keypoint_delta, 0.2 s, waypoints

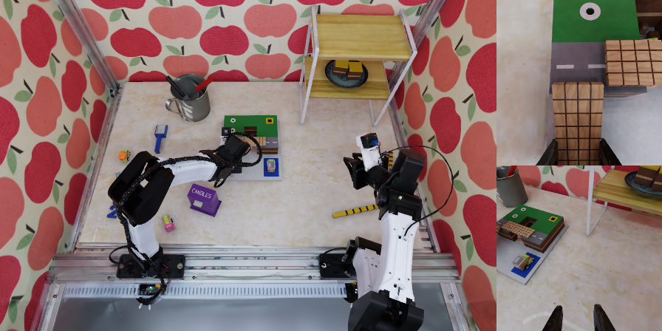R 285 753 437, -37 47 80, 91 0 41, 28. L -84 922 533, 1 80 60, 100 0 -1, 35. Camera 968, -1 87 48, 100 1 0

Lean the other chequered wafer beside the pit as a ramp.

R500500500496500498504500502 L500500500490500500509500500
